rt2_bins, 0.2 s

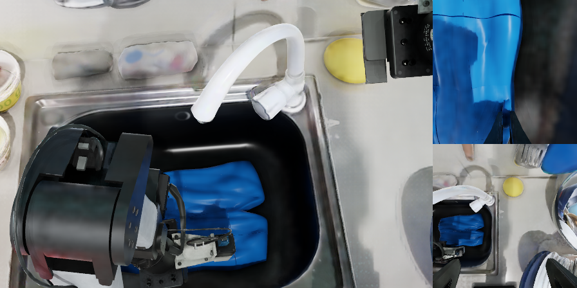R 273 -204 460, 48 -2 -88, -1 -100 1, 92. L 185 81 33, 8 -23 -97, -100 -4 -7, 9. Camera -74 39 971, 45 -4 -89, -10 -100 0

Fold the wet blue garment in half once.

0 128 128 128 128 128 128 0 126 129 141 129 132 127 255
